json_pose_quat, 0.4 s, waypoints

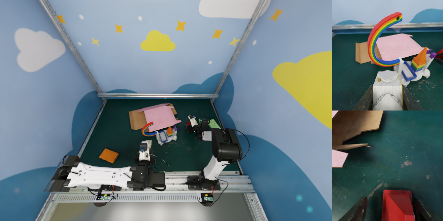R 416 -270 21, 71 36 -61, 43 -90 -3, 64. L 158 40 209, 95 0 -31, 0 -100 0, 38. Camera -52 -56 800, 63 -2 -78, -1 -100 2
{"right": {"position": [0.416, -0.270, 0.021], "rotation": [0.110, -0.876, -0.189, -0.430], "gripper": 0.064}, "left": {"position": [0.158, 0.040, 0.209], "rotation": [0.002, -0.809, 0.001, -0.588], "gripper": 0.038}}

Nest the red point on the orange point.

{"right": {"position": [0.419, -0.274, 0.022], "rotation": [0.097, -0.875, -0.186, -0.437], "gripper": 0.065}, "left": {"rotation": [0.001, -0.809, 0.000, -0.587], "gripper": 0.000}}
